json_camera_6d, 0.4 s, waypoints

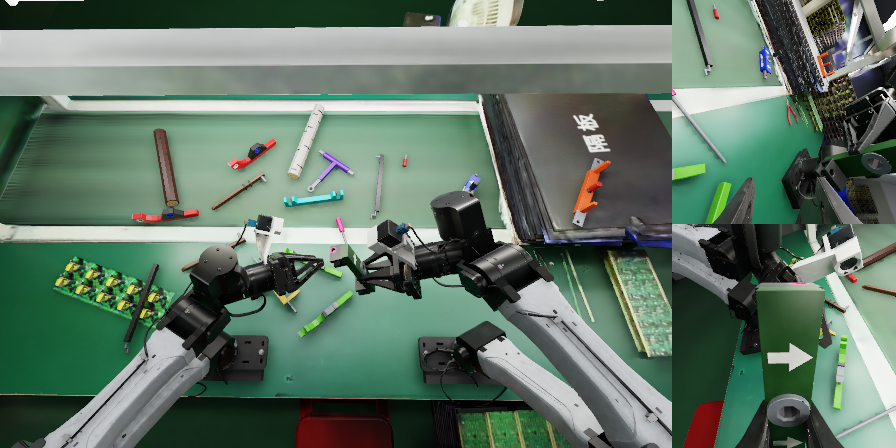R 53 88 555, -90 24 37, 5 -78 62, 26. L -44 76 614, 90 -23 36, 37 1 -93, 45. Camera 773, -2 -38 -92
{"right": {"position": [0.053, 0.088, 0.555], "rotation": [-0.434, -0.574, -0.694, 0.047, -0.784, 0.619], "gripper": 0.026}, "left": {"position": [-0.044, 0.076, 0.614], "rotation": [-0.216, -0.972, -0.091, 0.369, 0.005, -0.929], "gripper": 0.045}}

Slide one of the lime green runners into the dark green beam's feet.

{"right": {"position": [0.053, 0.088, 0.555], "rotation": [-0.434, -0.574, -0.694, 0.047, -0.784, 0.619], "gripper": 0.000}, "left": {"position": [-0.062, 0.074, 0.640], "rotation": [-0.317, -0.927, 0.201, 0.487, -0.341, -0.804], "gripper": 0.046}}
